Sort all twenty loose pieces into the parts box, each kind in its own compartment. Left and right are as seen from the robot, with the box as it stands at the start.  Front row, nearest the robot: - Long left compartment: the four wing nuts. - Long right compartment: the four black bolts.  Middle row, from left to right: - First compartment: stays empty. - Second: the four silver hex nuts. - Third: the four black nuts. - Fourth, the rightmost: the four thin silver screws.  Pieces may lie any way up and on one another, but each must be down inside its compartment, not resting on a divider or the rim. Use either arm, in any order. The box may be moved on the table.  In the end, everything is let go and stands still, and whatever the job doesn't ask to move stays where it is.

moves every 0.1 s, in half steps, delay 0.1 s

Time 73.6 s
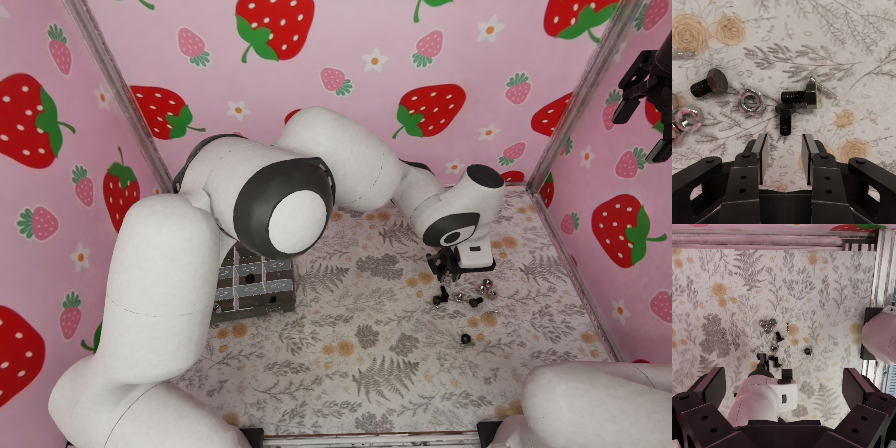C550 R605591361500600500503500400085e587555247 L562702374500600499400500495026e471578329

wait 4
L500514500
L500528500
L500548500503500500500
L501554502
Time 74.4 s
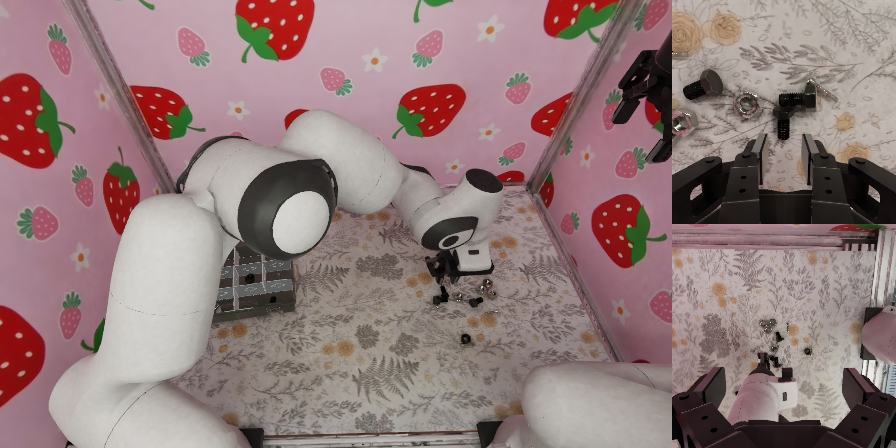C550 R605591361500600500503500400085e587555247 L562706374499600500400499494026e472580330

L503544500
L504532502
L501516504
L501508502
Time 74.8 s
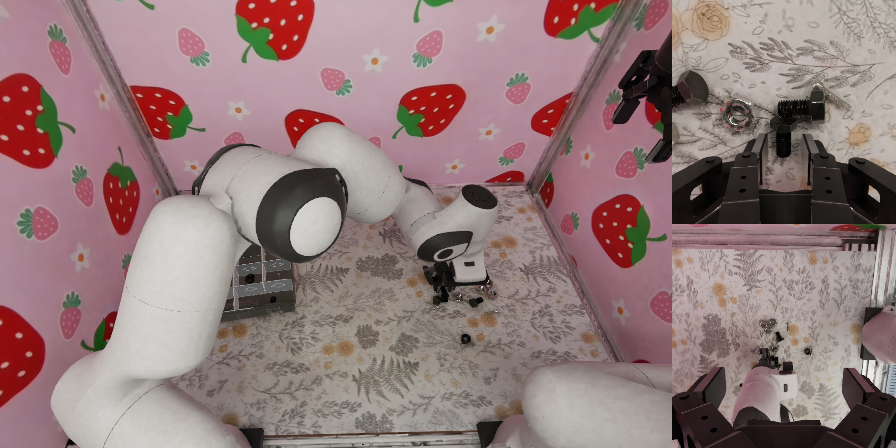C550 R605591361500600500503500400085e587555247 L562714374499600501400499494026e475584332

L501502502500500500474
L501502502500500500474
L500502500500500500477
L502502499500500500486
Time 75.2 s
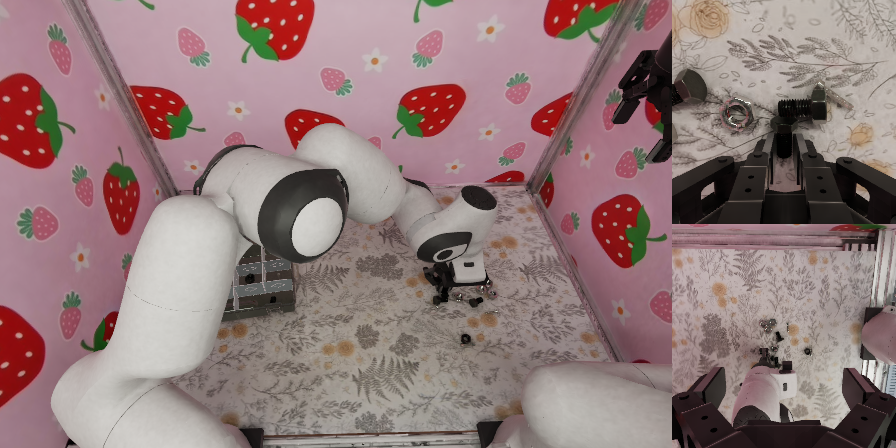C550 R605591361500600500503500400085e587555247 L562715374499600501400499494013e475584332

L500502500500500500489
L500502500500500500489
L500490500500500500489
L500476500
L492442499
L479414496
